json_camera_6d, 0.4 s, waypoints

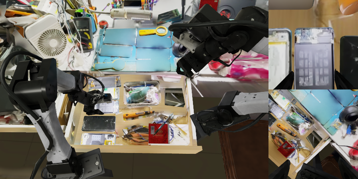R 186 -90 614, -22 16 96, 73 -63 27, 85. L -165 86 890, 52 40 76, -1 89 -46, 70. Camera 714, -6 -46 -89
{"right": {"position": [0.186, -0.090, 0.614], "rotation": [-0.651, -0.759, -0.018, 0.727, -0.631, 0.270], "gripper": 0.085}, "left": {"position": [-0.165, 0.086, 0.890], "rotation": [0.855, -0.233, -0.462, -0.008, 0.887, -0.463], "gripper": 0.070}}

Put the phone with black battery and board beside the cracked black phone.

{"right": {"position": [0.186, -0.090, 0.615], "rotation": [-0.651, -0.759, -0.025, 0.726, -0.631, 0.273], "gripper": 0.084}, "left": {"position": [-0.164, 0.086, 0.890], "rotation": [0.858, -0.234, -0.457, -0.006, 0.885, -0.465], "gripper": 0.082}}
